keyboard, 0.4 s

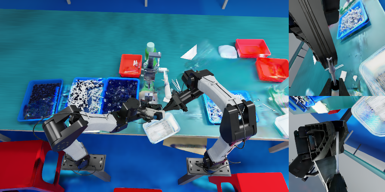R 104 724 369, -82 44 -36, 57 59 -57, 2. L 87 777 411, 87 27 42, 12 71 -69, 13. Camera 904, 1 85 52, 100 -1 0

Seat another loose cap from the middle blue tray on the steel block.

R> a1 f18 w15 x2 L> s1 k1 x3
